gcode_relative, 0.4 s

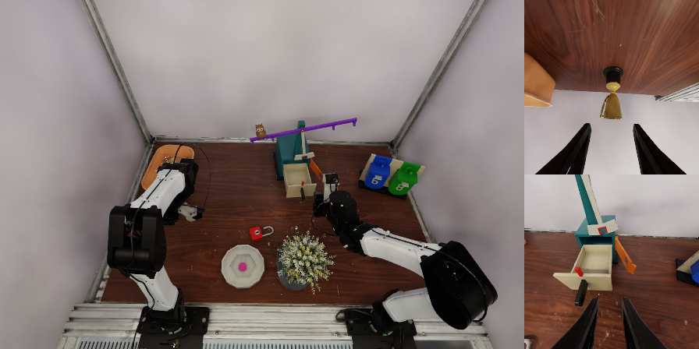R 372 -153 133, 89 13 -43, 14 -99 -2, 29. L 285 388 118, -6 61 -79, -100 -10 0, 56. Camera -147 63 894, 62 -1 -79, 0 -100 2

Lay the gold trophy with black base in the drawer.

T1 G91 G1 X0.0 Y0.0 Z0.0 A0.0 B0.0 C0.0 S29.8
T2 G91 G1 X-2.8 Y16.1 Z-22.3 A0.0 B0.0 C-0.2 S56.3
